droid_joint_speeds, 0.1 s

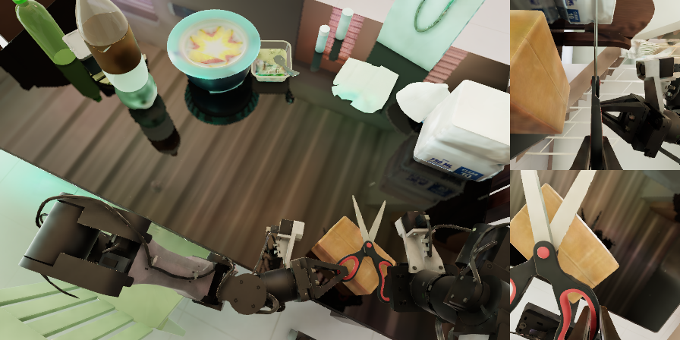R joints -10 61 55 -72 -8 -34, 194 -314 149, 21 12 -97, 44 -90 -2, 10. L joints -82 124 59 65 -29 -92, 162 -218 143, 60 -80 0, 1 1 100, 10. Camera 54 -98 712, 37 17 -92, 42 -91 0

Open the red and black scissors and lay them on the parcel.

[-0.01, -0.01, -0.02, 0.01, 0.00, -0.01, 1.00, 0.45, -0.14, -0.23, 0.09, 1.21, 0.01, 1.00]
